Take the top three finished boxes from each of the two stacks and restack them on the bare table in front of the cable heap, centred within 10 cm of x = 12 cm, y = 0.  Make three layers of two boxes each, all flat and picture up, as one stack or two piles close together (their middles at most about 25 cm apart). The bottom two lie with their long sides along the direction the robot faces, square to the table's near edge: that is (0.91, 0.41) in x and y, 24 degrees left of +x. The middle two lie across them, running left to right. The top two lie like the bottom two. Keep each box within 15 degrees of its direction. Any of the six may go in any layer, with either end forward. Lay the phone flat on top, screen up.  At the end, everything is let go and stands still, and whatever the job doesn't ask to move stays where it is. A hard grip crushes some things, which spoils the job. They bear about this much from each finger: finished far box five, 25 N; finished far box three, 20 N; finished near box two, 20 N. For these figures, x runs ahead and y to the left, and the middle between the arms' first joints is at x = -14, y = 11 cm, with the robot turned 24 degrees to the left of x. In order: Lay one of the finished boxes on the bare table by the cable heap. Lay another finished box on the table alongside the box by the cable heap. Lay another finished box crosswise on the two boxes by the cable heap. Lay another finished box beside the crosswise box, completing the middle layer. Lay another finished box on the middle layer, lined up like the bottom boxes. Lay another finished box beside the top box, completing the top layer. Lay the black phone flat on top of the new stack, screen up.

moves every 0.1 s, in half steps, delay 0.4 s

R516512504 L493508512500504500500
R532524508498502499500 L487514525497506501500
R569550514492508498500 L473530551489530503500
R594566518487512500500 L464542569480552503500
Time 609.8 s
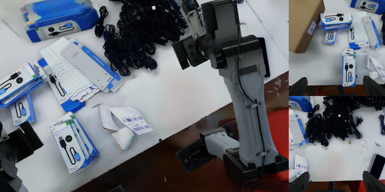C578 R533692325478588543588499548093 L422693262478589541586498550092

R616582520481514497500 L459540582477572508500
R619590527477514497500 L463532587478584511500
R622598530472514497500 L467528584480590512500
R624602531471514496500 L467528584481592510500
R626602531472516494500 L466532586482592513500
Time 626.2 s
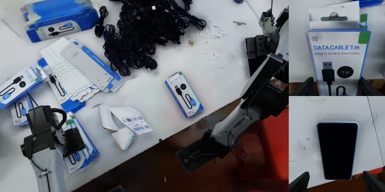C578 R601755339498600498600502508093 L443747258500600499589500546071

L501500498500500500495
L500500500500500500495
L500500500500500500495
hold
hold
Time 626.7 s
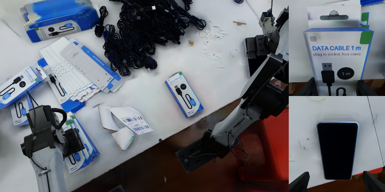C578 R601755339498600498600502508093 L443747258500600499589500546062

hold
L499488502500500500495
L499476502500500500508
L501442512
L501412523
L546424554509498505500
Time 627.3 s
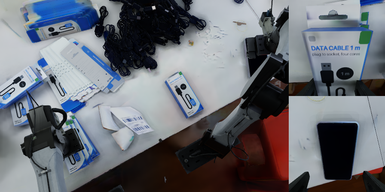C578 R601755339498600498600502508093 L443747258501600499589500546058

L596456571509498505500
L632492572504492502500
L637508570502484501500
L639516571502478501500
L641516576506476501500
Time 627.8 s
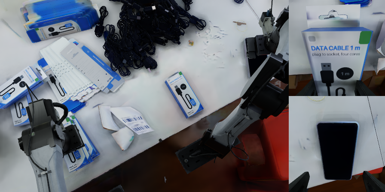C578 R601755339498600498600502508093 L448738261501600498590500543058

L641514576506476501500
L643514576507478499500
L645518577507480499500
L646522575505480498500
L637532570505482498500
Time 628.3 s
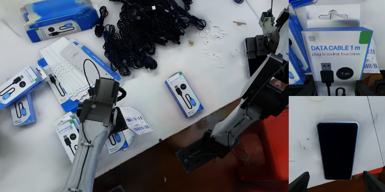C578 R601755339498600498600502508093 L478742274499600496591503542058

L628540565505484498500
L588540547504488497500
L554538531506490497500
L523516517504492497500
L513502509504494497500
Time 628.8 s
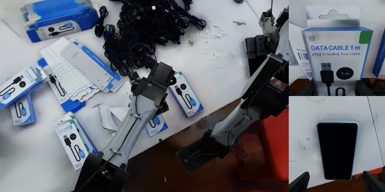C578 R601755339498600498600502508093 L508750288499600496588503547058

L507498504
L507498504
L509498505
L507498504
L507498504
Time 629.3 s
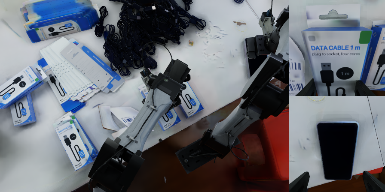C578 R601755339498600498600502508093 L516756292500600498586501551058

L507498504
L507498504
L506496506
L504496505
L501498503
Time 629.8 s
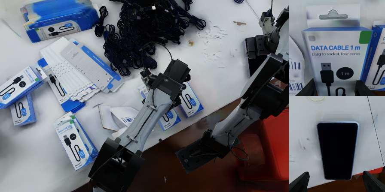C578 R601755339498600498600502508093 L516756292500600497586502551058

hold
hold
L500512500
L500524500
L498540495
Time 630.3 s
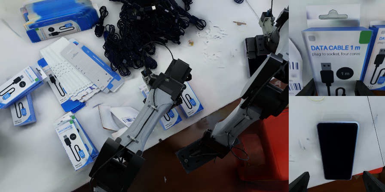C578 R601755339498600498600502508093 L517756293500600498586501551058

L491554486495500504500
L488550480493500505500
L488538480493500505500
L491522484493500505523
L491514486495500504523
L491514486495500504512
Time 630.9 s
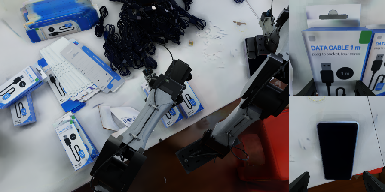C578 R601755339498600498600502508093 L518761295502600501586498551058

L491512486495500504500
L489512487495500504500
L489512487495500504500
L489498490
L494480494
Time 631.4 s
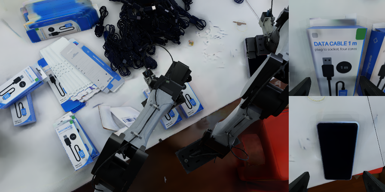C578 R601755339498600498600502508093 L518763294502600500586499551081

L498438504
L504396518
L458386532509514496507
L404396535510526494507
L350414532510546494500
L328422531511564492500
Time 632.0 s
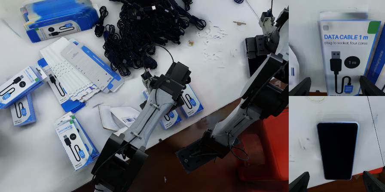C578 R601755339498600498600502508093 L516759291498600494586505551081

L323438518509580496500
L326450508505590498500
L327454506505594498500
L325452505505594498500
L325448510507596499500
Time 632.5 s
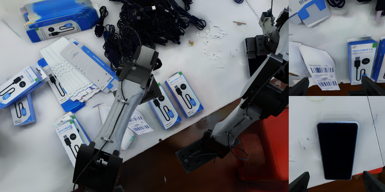C578 R601755339498600498600502508093 L493745297500600496593501537087

L327442519512596499500
L325446523512598499500
L325462519506598501500
L324474516504596502500
L324474516504596500500
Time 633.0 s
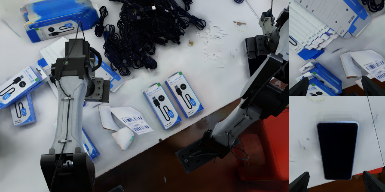C578 R601755339498600498600502508093 L456739298501600495600499491087

L329482516511586506500
L332492518517578511500
L384510509511558508500
L431524502503540504500
L473518499500524500500
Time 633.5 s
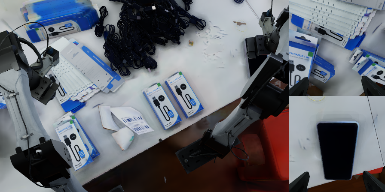C578 R601755339498600498600502508093 L419733302500600497584498445087

L488504505502516501500
L491490504504508502500
L491490504504506502500
L492490503
L493492501
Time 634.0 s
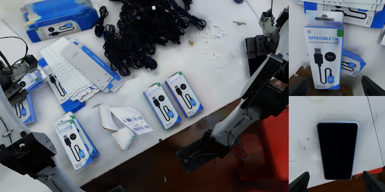C578 R601755339498600498600502508093 L401738302498600500567501425087

L496494500
L498496499
hold
hold
L489504508504500502500
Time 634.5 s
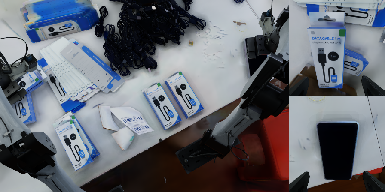C578 R601755339498600498600502508093 L400737303497600502564503423087

L480510517505500503500
L482520513
L486530509499500497500
L495534502496500495500
L498538499494500494500
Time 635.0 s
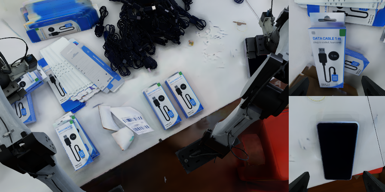C578 R601755339498600498600502508093 L399737304497600503563504423087

L499536497494498494500
L500536496494498494500
L498540499494498494495
L497542501494498494495
L497532501497498496495
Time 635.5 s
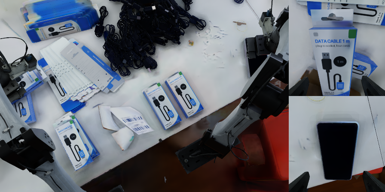C578 R601755339498600498600502508093 L398742306497600502563503422087

L496514503501498498495
L497502501501498498495
L499500497501498498495
L498500499501498498495
L499502497501498498495
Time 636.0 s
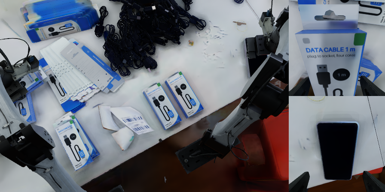C578 R601755339498600498600502508093 L397748306500600498563499422081

L501502498501498498495
L503502499501498498495
L502498501500500500495
L502494501502500501495
L501494503502500501495
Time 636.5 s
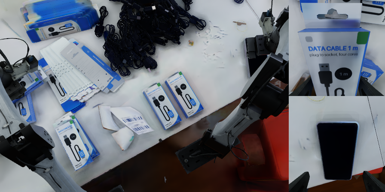C578 R601755339498600498600502508093 L397748306500600498563499422072

L502494501502500501495
L500492500502500501495
L500492500
L500490500
L500492500
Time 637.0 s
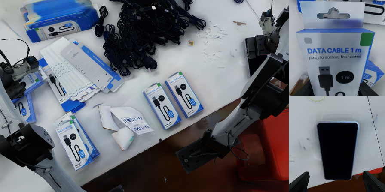C578 R601755339498600498600502508093 L397749306501600498563498423063

L500492500
L500492500
L500492500
L500492500
L499492502
L499494502
L499496502
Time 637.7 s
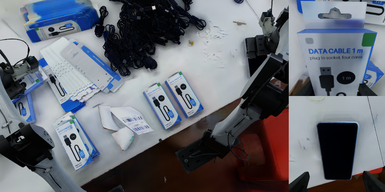C578 R601755339498600498600502508093 L397749306501600498563498423061

L499496502
hold
hold
L498486504504500502495
L497472505504500505508
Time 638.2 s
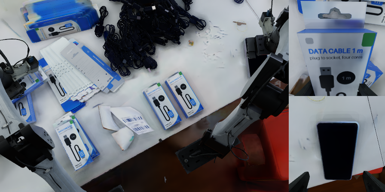C578 R601755339498600498600502508093 L397749306501600498563498423061

L516442508510500507500
L534418513513500509500
L592434506502502501500
L647466508489504494500
L681506508486506493500
L686526503488502493500
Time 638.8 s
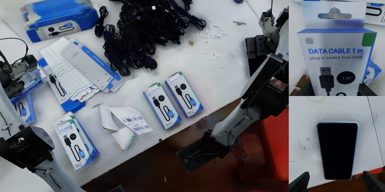C578 R601755339498600498600502508093 L397744306498600502563502423061

L678526497493498496500
L673516494496496498500
L674512497496496498500
L675516498496496500500
L673520498496496500500
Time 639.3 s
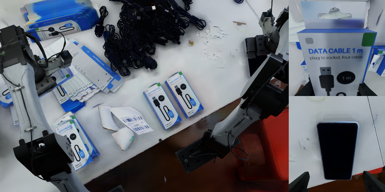C578 R601755339498600498600502508093 L428737308499600500557500418061

L672524496496496500500
L669522497496494500500
L671522498497494501500
L671528502497494501500
L673538506495494502500
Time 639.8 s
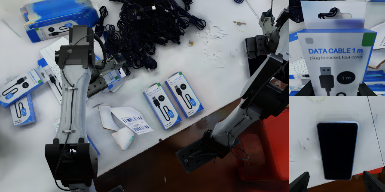C578 R601755339498600498600502508093 L465739308500600500552500415061

L664558503489494503500
L657572502489494503500
L607578502491492504500
L561580500493490505500
L521562500493490505500
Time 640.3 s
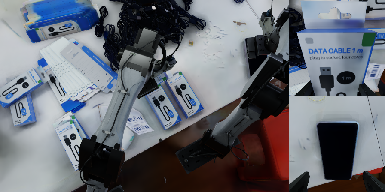C578 R601755339498600498600502508093 L503739309501600504548503412061

L503548504493492505500
L496546495489496508500
L497546496489498508500
L497546496491498509500
L497544496492498507500
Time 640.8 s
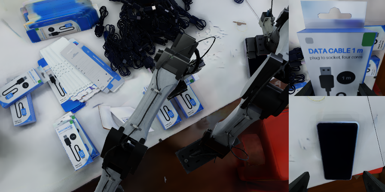C578 R601755339498600498600502508093 L521745309502600503549502413061

L495534497493498505500
L496520500495498504500
L498512499
L497504501
L498496504
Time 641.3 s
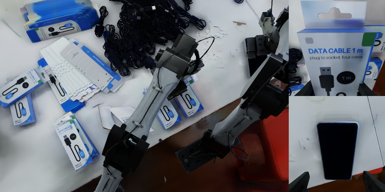C578 R601755339498600498600502508093 L521749309500600500551500414061

L499494502
L501494503
L501494503
L501494503
L501496503
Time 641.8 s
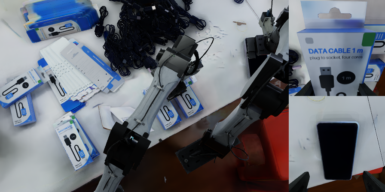C578 R601755339498600498600502508093 L521752308499600498551499414061

L499496502
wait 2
L500512500
L500524500
L499542497
L496554491
L495544488
L493532487
L496518491497500501521
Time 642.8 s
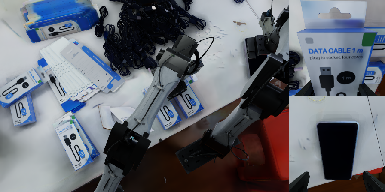C578 R601755339498600498600502508093 L521753310500600500551500414061

L495510493499500502521
L495508493499500502511
L495508493
L497506494
L498502495
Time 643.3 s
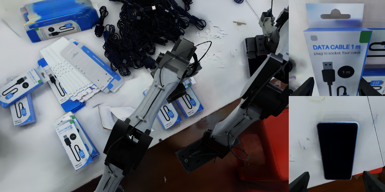C578 R601755339498600498600502508093 L521759309500600499551499414075

L500484500
L502470501
L505434507
L510400519
L475396500507486495500
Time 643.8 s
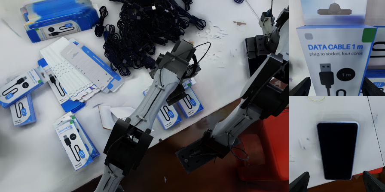C578 R601755339498600498600502508093 L521761309499600498551499414081

L436422471504470497500
L391452431497444501506
L374454427504426497506
L368460419506414497500
L371468414504410497500
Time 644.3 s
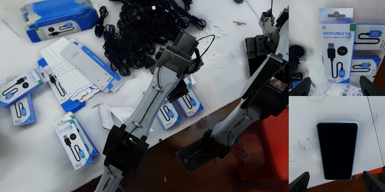C578 R601755339498600498600502508093 L519746307498600498553500415081

L374478413501408498500
L373482415501406498500
L375482416503406499500
L375482416503408499500
L375486416503410499500
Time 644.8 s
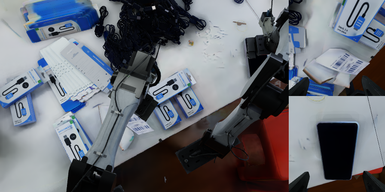C578 R601755339498600498600502508093 L491739290499600498587500450086

L373490415501410498500
L380504414498422499500
L387514418498434499500
L427530441496462498500
L461536466499484497500
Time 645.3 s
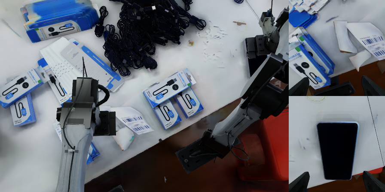C578 R601755339498600498600502508093 L462736271499600499599501512086

L489526490
L498512495
hold
hold
hold
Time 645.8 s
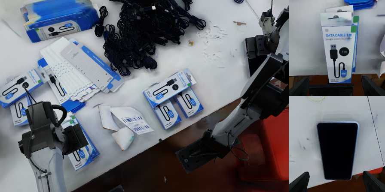C578 R601755339498600498600502508093 L444741258500600498588501548086

L506514501501500498500
L512526504
L512544502499496497500
L512556499498494499500
L513550498496496498500
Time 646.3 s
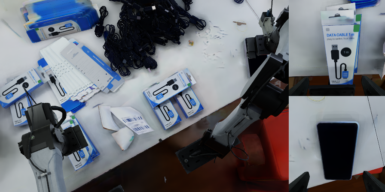C578 R601755339498600498600502508093 L444742258500600499588501547086

L512538495495496497500
L506530501495498497495
L504528505495498497495
L505522503495500497495
L507514499495500497495
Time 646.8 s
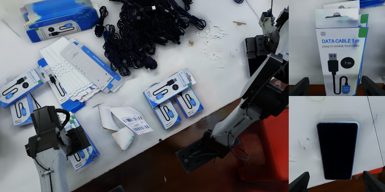C578 R601755339498600498600502508093 L445750258499600501587500549086

L507508499495500497495
L506508501496500498495
L506508501496500498495
L506508501496500498495
L506506501496498498495
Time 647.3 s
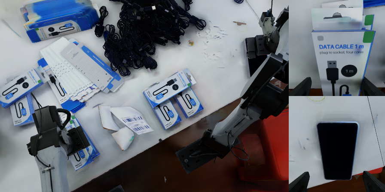C578 R601755339498600498600502508093 L444753259499600500587501549078

L504504500498498499495
L502502501498498499495
L500500500500500500495
L500500500500500500495
L500498500501500498495
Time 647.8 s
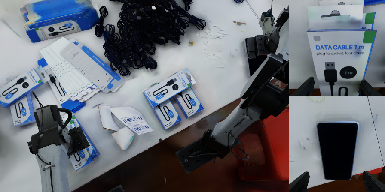C578 R601755339498600498600502508093 L445754259500600499587501549069

hold
hold
hold
L499486502500500500495
L498474504500500500495
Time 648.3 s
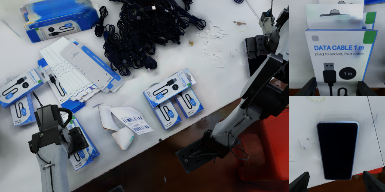C578 R601755339498600498600502508093 L445754259500600498587501550062

L501440512502502501495
L500412525505502503508
L548418546510522503500
L595436559512542504500
L630464557508562502500
L635480553506568501500
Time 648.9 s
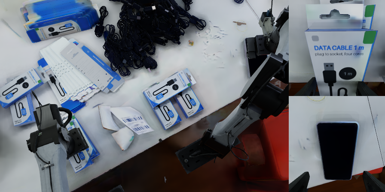C578 R601755339498600498600502508093 L446750258502600495587501549061

L637494550502572501500
L637498550502576501500
L638498552503580499500
L640496556505584498500
L642498557505586498500
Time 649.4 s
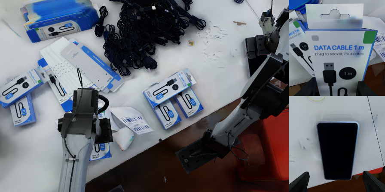C578 R601755339498600498600502508093 L469741268500600498599500513062

L644498558505588498500
L643502555505588498500
L642504552503590499500
L635516549502582501500
L630526549503572499500
